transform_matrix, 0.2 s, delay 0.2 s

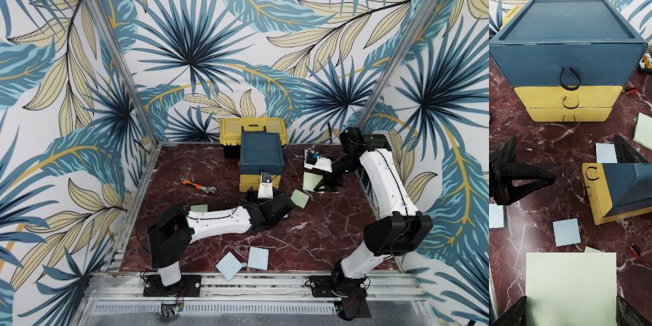R 303 -223 254, 9 46 -88, 97 -23 -1, 74. L 305 -26 189, 92 -2 -40, -2 -100 -1, 82. Camera -131 63 877, 64 -2 -77, 0 -100 2
right matrix: 0.207 0.974 0.095 0.303 0.860 -0.227 0.457 -0.223 0.467 -0.013 -0.884 0.254; gripper: 0.074
left matrix: 0.397 -0.022 0.918 0.305 -0.017 -1.000 -0.017 -0.026 0.918 -0.009 -0.397 0.189; gripper: 0.082

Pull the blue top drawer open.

right gripper: 0.056
left matrix: 0.395 -0.052 0.917 0.328 -0.028 -0.999 -0.045 -0.033 0.918 -0.008 -0.396 0.190; gripper: 0.048
